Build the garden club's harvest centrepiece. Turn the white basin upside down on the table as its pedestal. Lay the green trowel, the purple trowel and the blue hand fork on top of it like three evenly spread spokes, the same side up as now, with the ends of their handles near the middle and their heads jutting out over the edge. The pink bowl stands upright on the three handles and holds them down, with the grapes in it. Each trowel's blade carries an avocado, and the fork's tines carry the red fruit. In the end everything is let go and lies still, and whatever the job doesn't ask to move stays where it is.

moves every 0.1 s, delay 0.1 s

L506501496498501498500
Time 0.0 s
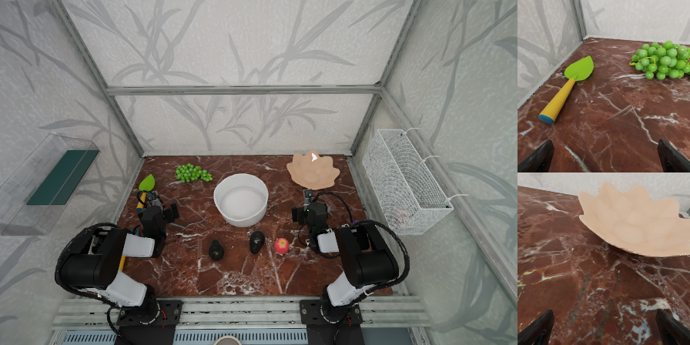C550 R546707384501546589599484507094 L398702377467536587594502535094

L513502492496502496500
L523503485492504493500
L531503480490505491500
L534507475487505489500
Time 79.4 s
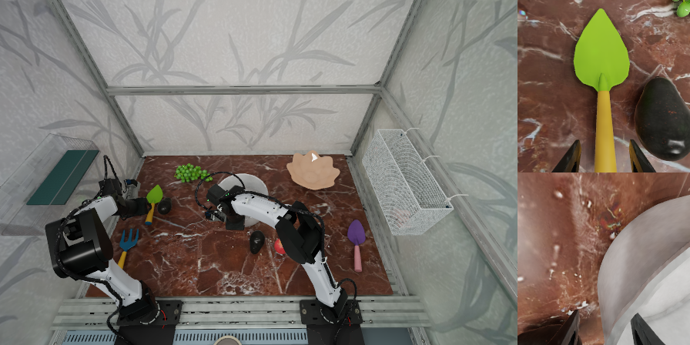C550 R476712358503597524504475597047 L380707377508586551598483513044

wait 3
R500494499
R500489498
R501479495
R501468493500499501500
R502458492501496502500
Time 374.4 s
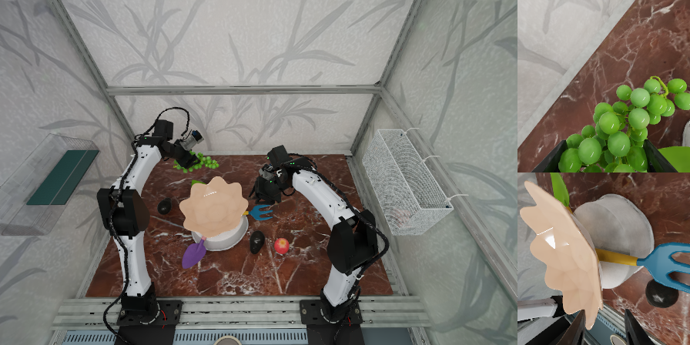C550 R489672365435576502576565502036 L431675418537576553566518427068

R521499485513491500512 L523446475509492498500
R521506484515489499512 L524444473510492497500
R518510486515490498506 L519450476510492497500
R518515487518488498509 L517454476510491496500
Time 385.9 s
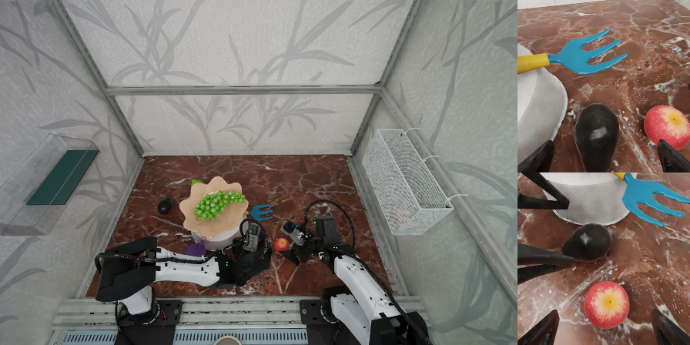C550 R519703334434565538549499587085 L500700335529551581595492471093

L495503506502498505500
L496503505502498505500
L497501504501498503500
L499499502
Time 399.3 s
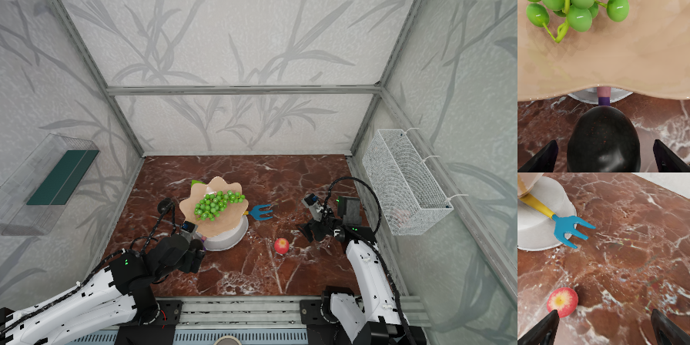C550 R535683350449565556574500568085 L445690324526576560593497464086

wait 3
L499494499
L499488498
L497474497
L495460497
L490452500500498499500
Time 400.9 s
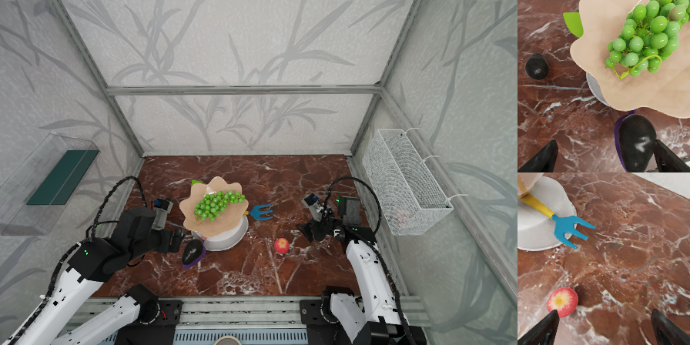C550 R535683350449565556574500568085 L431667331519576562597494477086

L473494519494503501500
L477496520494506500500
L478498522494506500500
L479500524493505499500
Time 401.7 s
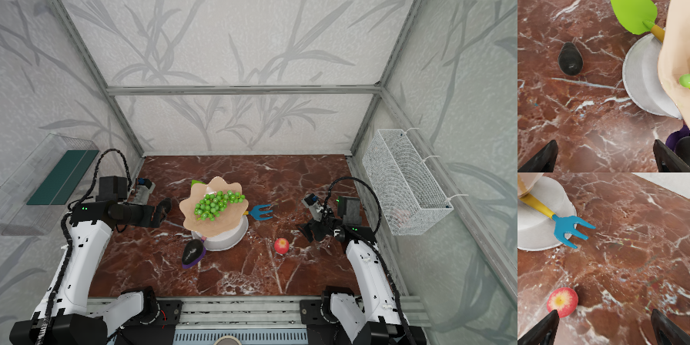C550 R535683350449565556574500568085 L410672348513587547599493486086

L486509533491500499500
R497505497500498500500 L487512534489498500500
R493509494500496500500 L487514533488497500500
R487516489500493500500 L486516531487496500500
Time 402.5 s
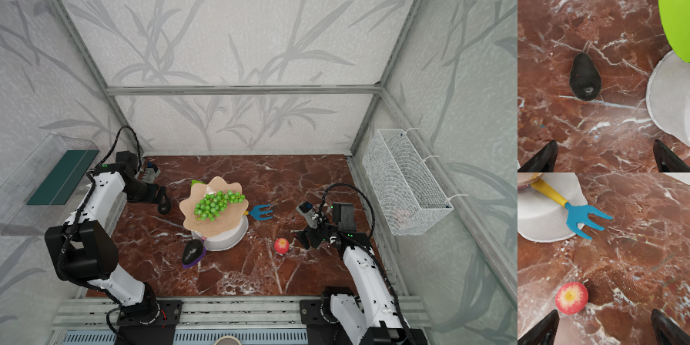C550 R531689344445566551568500573085 L402684372512596525599490491086

R478524484502487501500 L488527515484492499500
R483518488502490501500 L491520506487493499500
R486516491502491501500 L494517501488494499500
R487513493502492502500 L495513500489494499500
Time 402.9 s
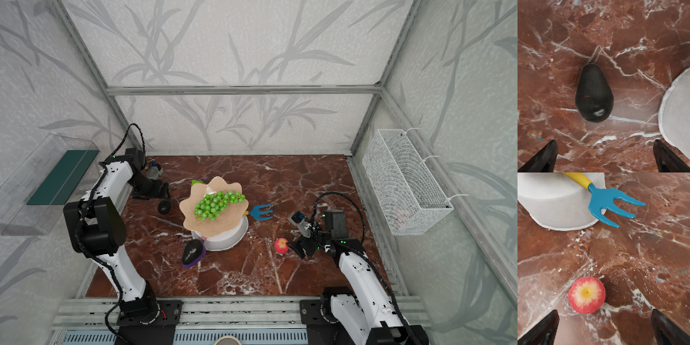C550 R525696339440567545561501580085 L399693379512598514599489497086

R488515492502492502500 L495514501490495499500
R489515491500493502500 L495515499490495499500
R491512493500494501500 L496511495491495499500
R491511494500495501500 L496508495492495500500
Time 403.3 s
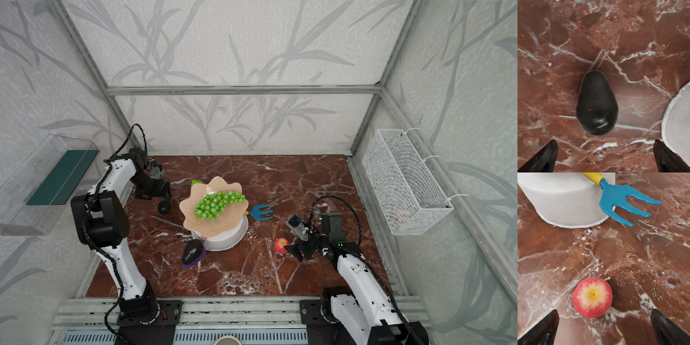C550 R523699337438566543556499583085 L398697382512599509599488500086

R492512494500495501500 L497507495492496500500
R492514494499495501500 L497508496492496499500
R493514494499495501500 L498510495492496499500
R493513494499495501500 L498510494492496499500
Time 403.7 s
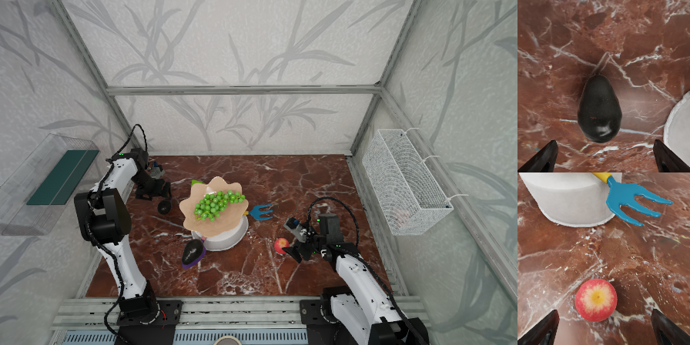C550 R522700337437565541554499584085 L397700384512599507599488502086

R494510494499496501500 L498506493493496499500
R495508495499497502500 L498503493494497499500
R496507495499497502500 L498501493494497499500
R496507494499497502500 L498501492494497500500
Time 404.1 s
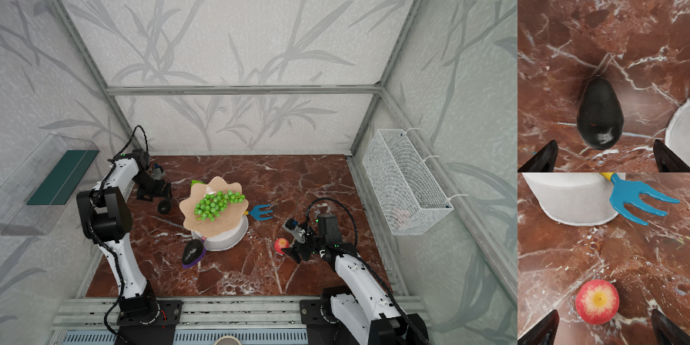C550 R521701336436565541553498585085 L397701384513599505599487503086

R496508494498497501500 L499501492494498500500
R497508494498498501500 L499502491494498499500
R497506495 L499502492495498499500
R498503497 L499501494496498500500
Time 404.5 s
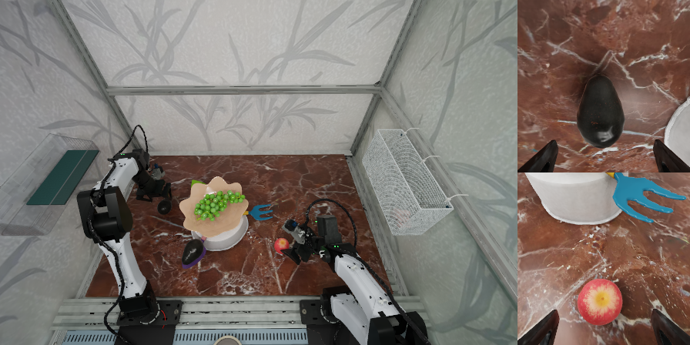C550 R521703336435565539552500586085 L397701383513599503599487504086

R498501499 L500500497
hold
hold
hold
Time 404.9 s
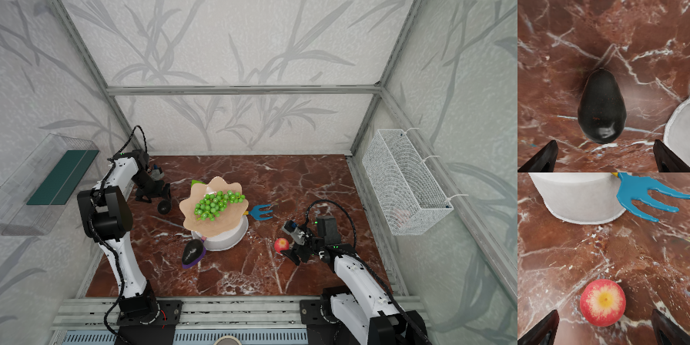C550 R520703335435565539551500586085 L397701382513599500599487507086

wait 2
R499504500
R497508501
R496513502500500500500
R495515504
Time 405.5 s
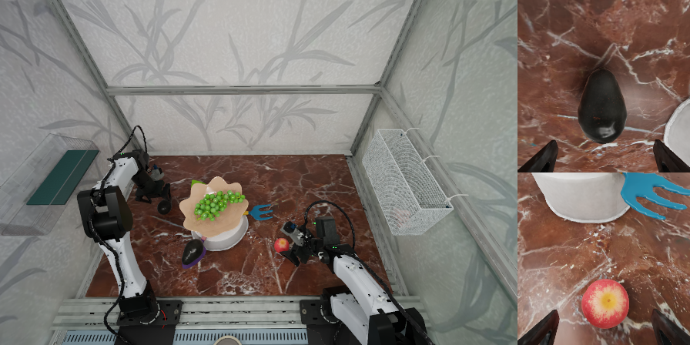C550 R519705334434565537549501587085 L396701382513599500599487507086

R495515507
R495514509503502500500
R498508511503503500500
R499506511504503499500
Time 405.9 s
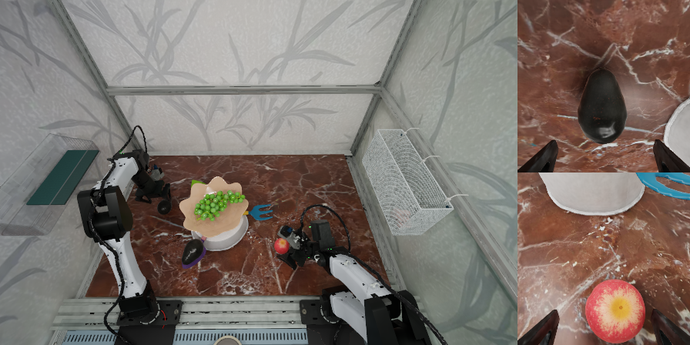C550 R517711333433565534547503588085 L396702382513599500599487507086

R500504512504503499500
R500507509503503499500
R501507508502503499500
R500506508502503499500
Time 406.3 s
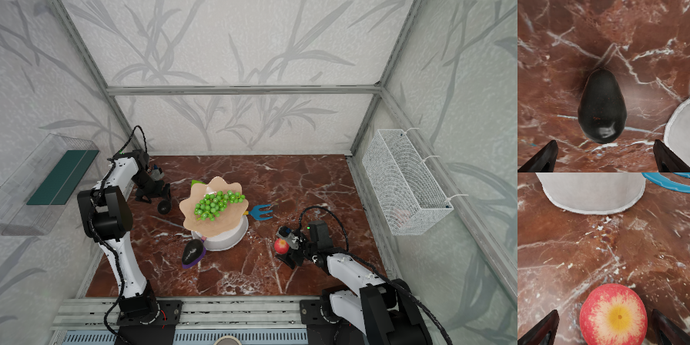C550 R516714334432565535547501588085 L396702382513599500599487507086

R500506509502503499500
R500507508502503499500
R501505507501504499500
R502501507502504499500
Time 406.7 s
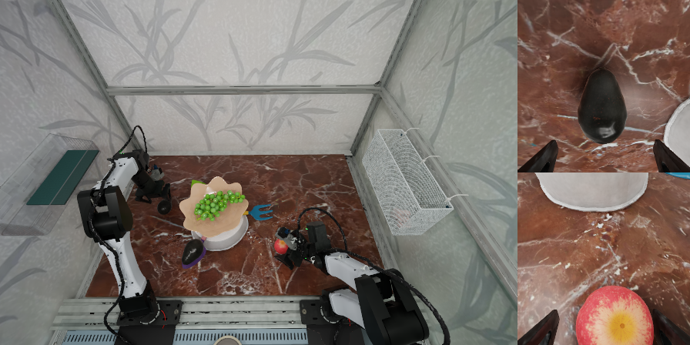C550 R515716335432564535547501588085 L396702382513599500599487507086

R503499507502504499500
R503499506501503499500
R503500505501503498500
R503500505501503498500
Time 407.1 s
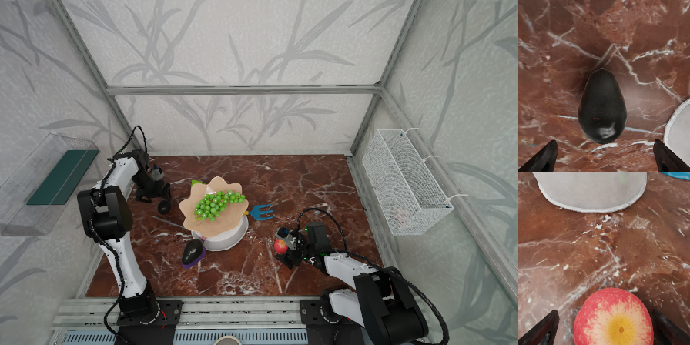C550 R515716336432564536548501588085 L396702382513599500599487507086

R503500505501503499500
R502499504
R501499502
hold
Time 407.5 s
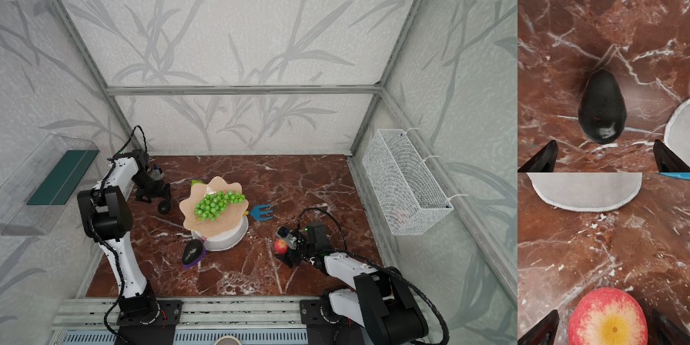C550 R515716337434564538550499587085 L396702382513599500599487507086

hold
hold
R500499500500500500463
R500499500500500500463
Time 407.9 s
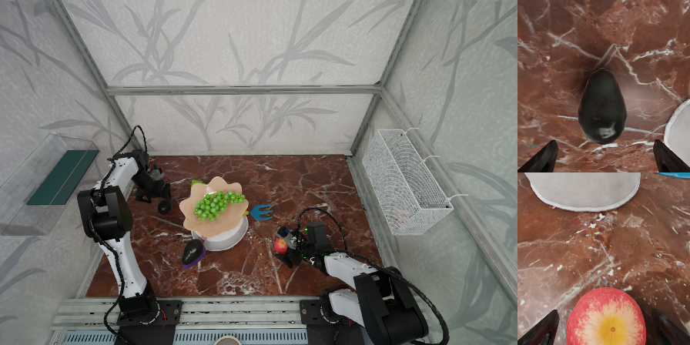C550 R515716337434565539550499587077 L396702382513599500599487507086

R500500500500500500480
R500500500500499500492
R500500500500499500492
R500500500500499500493
R499492499
R499485499
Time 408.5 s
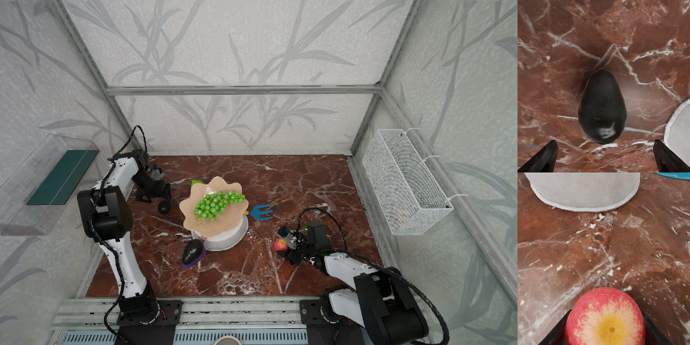C550 R515716337434565539550499587056 L396702382513599500599487507086

R498468501
R497455504502499500490
R494445507503499501490
R492443506502499500490
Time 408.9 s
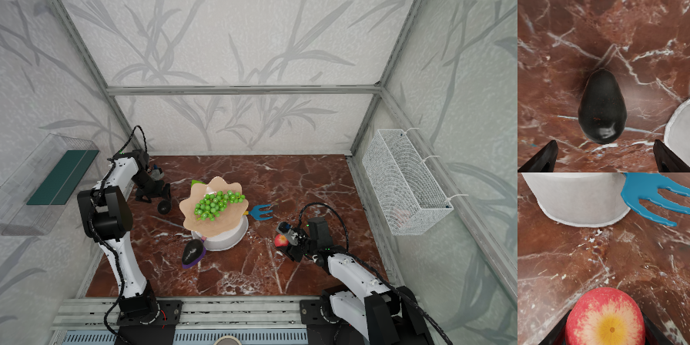C550 R515706338433562542550496587056 L396702382513599500599487507086

R488447510500498500490
R485448517499499500490
R483456524498499500490
R481463529497499500490
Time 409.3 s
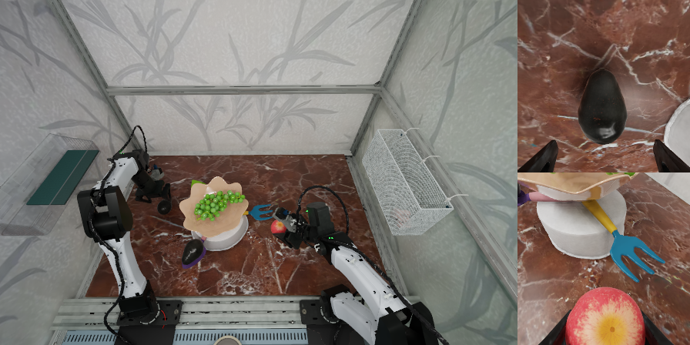C550 R510687344431558543547492588056 L396702382513599500599487507086

R481475531496498500490
R480481532497498500490
R481491533497498499490
R481496531497498499490
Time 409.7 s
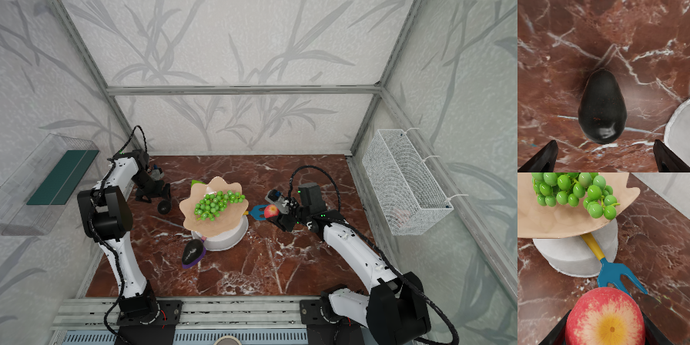C550 R504680354430560539545494589056 L396702382513599500599487507086

R486498523
R489500519498499499490
R490500517
R490499519499499499490
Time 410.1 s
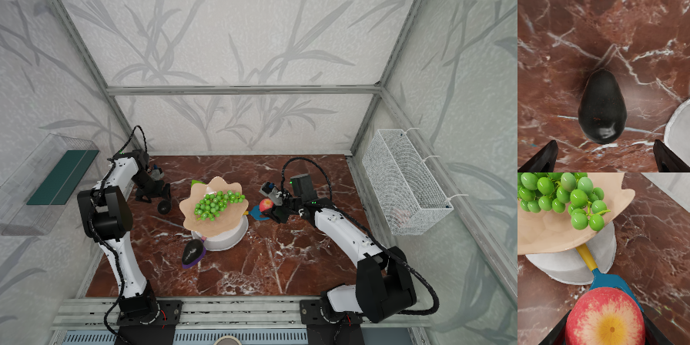C550 R501682360431563535544498590056 L396702382513599500599487507086

R491500516
R493497514
R494498511501499500490
R493498511
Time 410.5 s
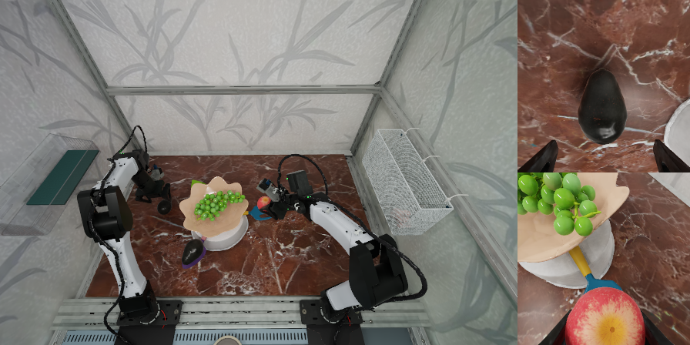C550 R499684364431564534543500590056 L396702382513599500599487507086

R493499512501498500490
R492498512
R492497512501498500490
R494495509
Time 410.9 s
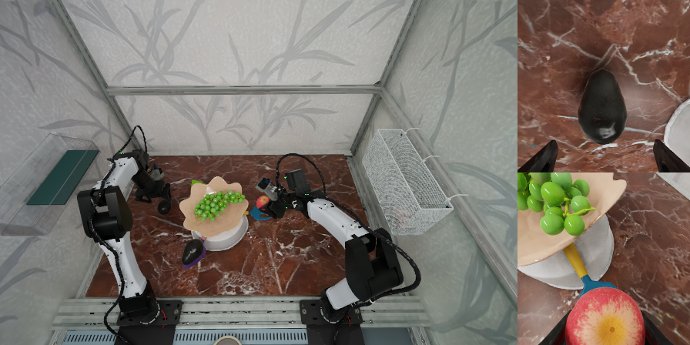C550 R498686366432565532543501590056 L396702382513599500599487507086

R494494507502498500490
R495494505502498500490
R496495504
R496495504
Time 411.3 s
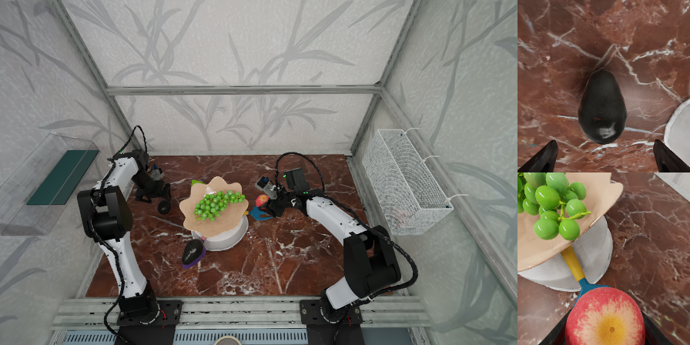C550 R498685367431565532543501590056 L396702382513599500599487507086

R496496503
R496496503
R498498501
hold
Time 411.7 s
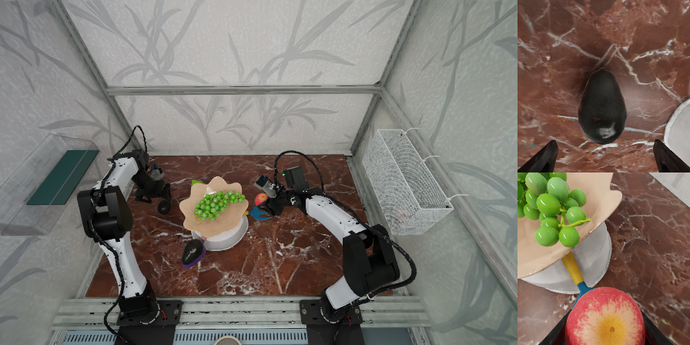C550 R497684368431565532542500591056 L396702382513599500599487507086

hold
hold
hold
hold
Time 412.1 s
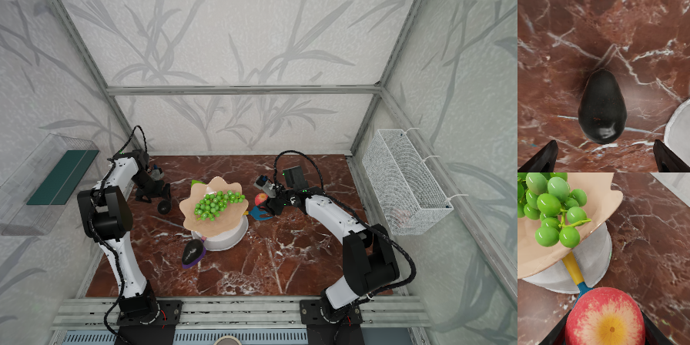C550 R497684368431565532542499591056 L396702382513599501599487507086

R500501495 L500506499500502500500
R500502491 L501511499
R501505486 L502519498500504500500
R502508482 L502523497500506500500
R503506485 L502519498500505500500
R502504491 L502517501501505500500
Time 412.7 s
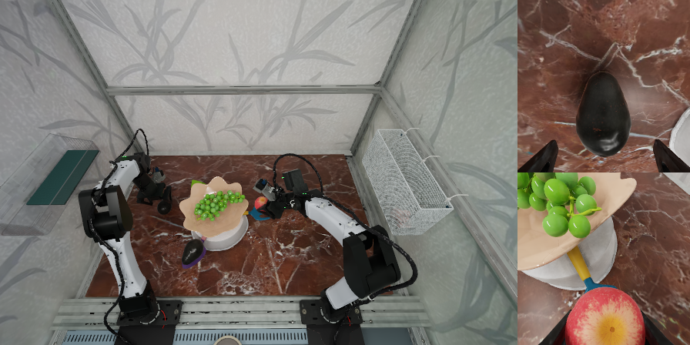C550 R497687364431566530541501591056 L397706382513599500599487505086

R501504497503502501490 L502515501501504501500
R501506497503502501490 L503516500501504501500
R502506497502502501490 L503515499500504500500
R502505499502502501490 L503514499500503500500
